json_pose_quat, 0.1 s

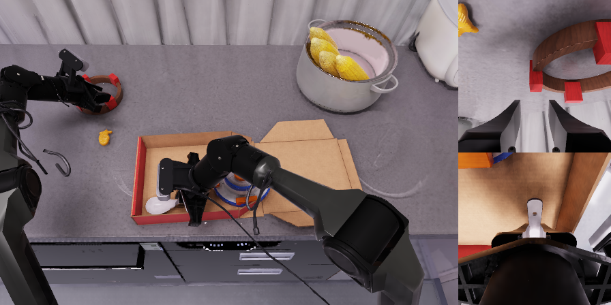R 278 97 39, -3 49 -87, -100 -6 0, 14. L 575 321 70, 52 -49 -70, 69 73 0, 30. Camera -8 -2 711, 52 -2 -85, -3 -100 0
{"right": {"position": [0.278, 0.097, 0.039], "rotation": [0.175, -0.703, 0.664, 0.185], "gripper": 0.014}, "left": {"position": [0.575, 0.321, 0.070], "rotation": [0.358, 0.341, 0.858, -0.141], "gripper": 0.030}}

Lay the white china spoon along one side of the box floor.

{"right": {"position": [0.278, 0.096, 0.038], "rotation": [0.170, -0.703, 0.665, 0.185], "gripper": 0.029}, "left": {"position": [0.578, 0.318, 0.058], "gripper": 0.036}}
